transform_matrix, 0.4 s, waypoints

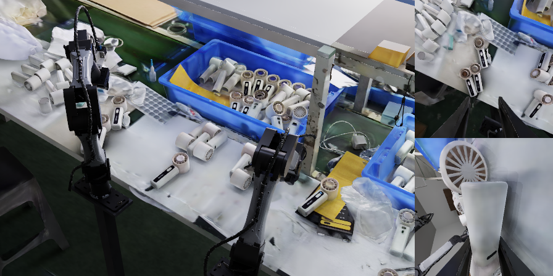R 371 -54 32, -1 87 -50, -6 -50 -86, 40. L 215 480 252, 44 20 -88, 42 -91 0, 47. Camera -778 -762 1313, 61 47 -64, 61 -79 0
right matrix: 0.998 -0.062 -0.006 0.371 -0.026 -0.501 0.865 -0.054 -0.056 -0.863 -0.501 0.032; gripper: 0.040
left matrix: 0.792 0.424 0.439 0.215 0.373 -0.905 0.204 0.480 0.484 0.002 -0.875 0.252; gripper: 0.047

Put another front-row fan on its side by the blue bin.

right matrix: 0.998 -0.060 0.025 0.378 -0.052 -0.485 0.873 0.002 -0.040 -0.872 -0.487 0.040; gripper: 0.027
left matrix: 0.791 0.425 0.440 0.215 0.372 -0.905 0.204 0.480 0.485 0.002 -0.875 0.252; gripper: 0.046
